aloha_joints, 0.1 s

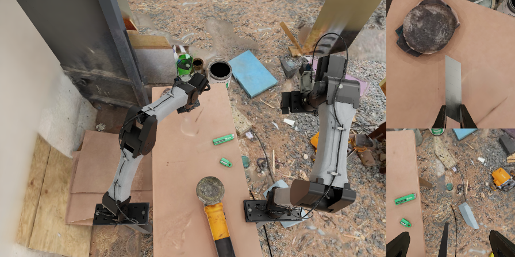R joints -14 78 99 -84 -6 -11, 277 -340 311, 46 0 -89, -1 -100 -1, 92. L joints -35 134 114 -54 -23 -55, 459 44 67, 43 17 -89, 38 -92 1, 17. Camera -167 -8 967, 49 1 -87, -2 -100 -2
[-0.617, 2.341, 1.986, -0.941, -0.401, -0.955, 0.18, -0.238, 1.358, 1.725, -1.471, -0.105, -0.200, 1.00]

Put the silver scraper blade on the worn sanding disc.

[-0.535, 2.321, 2.037, -0.930, -0.363, -0.846, 0.00, -0.238, 1.358, 1.725, -1.471, -0.105, -0.200, 1.00]
